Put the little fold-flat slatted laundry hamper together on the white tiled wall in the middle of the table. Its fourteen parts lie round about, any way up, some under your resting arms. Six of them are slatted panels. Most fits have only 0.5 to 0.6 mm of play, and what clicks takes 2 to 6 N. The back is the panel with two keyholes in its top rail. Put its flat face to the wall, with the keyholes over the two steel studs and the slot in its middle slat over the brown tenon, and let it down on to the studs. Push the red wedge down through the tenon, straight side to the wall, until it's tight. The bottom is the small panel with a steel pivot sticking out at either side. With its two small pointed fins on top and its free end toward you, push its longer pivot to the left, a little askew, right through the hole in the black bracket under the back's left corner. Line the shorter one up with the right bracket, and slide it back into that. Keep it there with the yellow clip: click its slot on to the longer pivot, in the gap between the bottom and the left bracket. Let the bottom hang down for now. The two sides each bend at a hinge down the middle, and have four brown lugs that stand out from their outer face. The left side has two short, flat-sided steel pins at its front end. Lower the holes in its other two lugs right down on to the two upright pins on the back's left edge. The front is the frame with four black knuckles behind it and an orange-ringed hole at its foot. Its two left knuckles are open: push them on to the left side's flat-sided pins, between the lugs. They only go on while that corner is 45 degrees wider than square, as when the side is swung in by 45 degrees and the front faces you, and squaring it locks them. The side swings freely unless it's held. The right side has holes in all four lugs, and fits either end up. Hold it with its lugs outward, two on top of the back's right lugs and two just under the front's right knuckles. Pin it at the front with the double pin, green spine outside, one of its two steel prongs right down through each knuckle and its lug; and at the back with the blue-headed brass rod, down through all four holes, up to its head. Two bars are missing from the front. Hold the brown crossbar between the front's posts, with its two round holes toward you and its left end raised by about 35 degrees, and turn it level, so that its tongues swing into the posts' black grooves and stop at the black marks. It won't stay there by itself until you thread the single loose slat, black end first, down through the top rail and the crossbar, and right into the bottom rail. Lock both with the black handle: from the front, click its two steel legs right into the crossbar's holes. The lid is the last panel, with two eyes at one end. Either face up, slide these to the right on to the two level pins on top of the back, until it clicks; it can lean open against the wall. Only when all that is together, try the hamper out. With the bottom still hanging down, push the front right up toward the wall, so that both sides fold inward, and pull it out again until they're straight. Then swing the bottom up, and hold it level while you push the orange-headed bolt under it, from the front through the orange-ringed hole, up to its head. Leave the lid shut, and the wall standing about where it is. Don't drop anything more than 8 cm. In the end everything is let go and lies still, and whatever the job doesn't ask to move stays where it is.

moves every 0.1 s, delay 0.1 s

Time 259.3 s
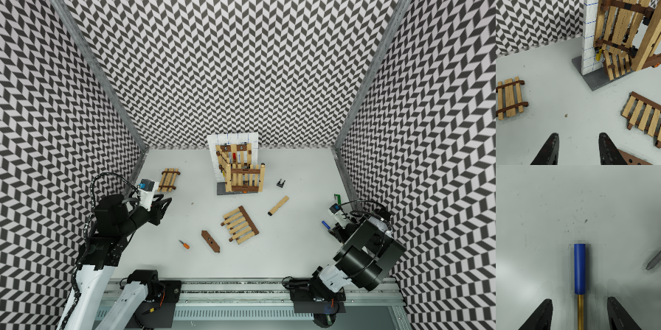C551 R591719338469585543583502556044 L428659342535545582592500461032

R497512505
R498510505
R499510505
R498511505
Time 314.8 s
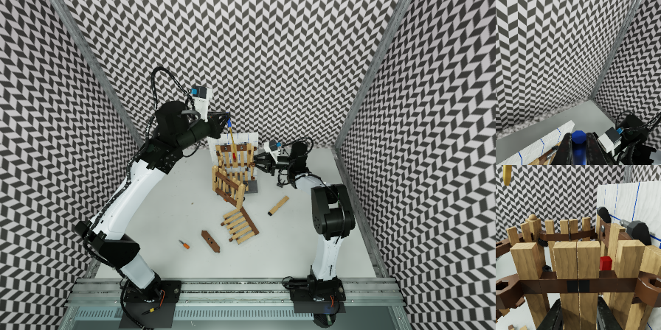C551 R503661387400499509509500600025 L490604390565511575575478438010

L526485519522499504490
L519484512519499502490
L513482507517498500490
L510481505516498499490
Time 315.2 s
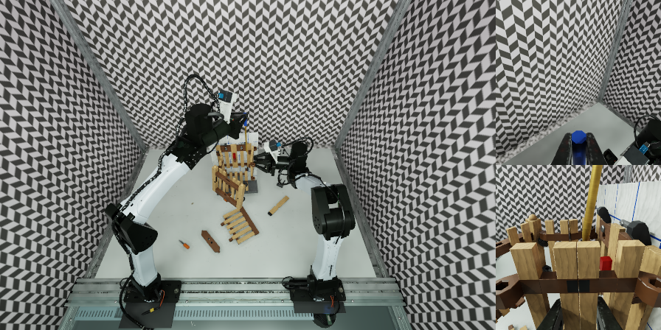C551 R503661387400499509509500600025 L500611397566510575575491435010

L507483504515498498490
L505487504514498498490
L503496503511498499490
L502503502508498499490
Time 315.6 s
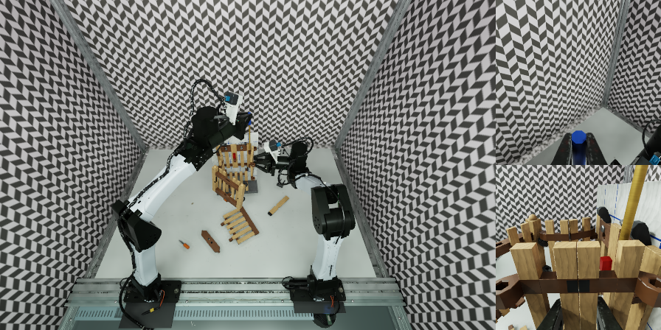C551 R503661387400499509509500600025 L503613400565505575576496435010

L501498499507499499490
L499488497507499498490
L497477496508499496490
L497476495508499496490
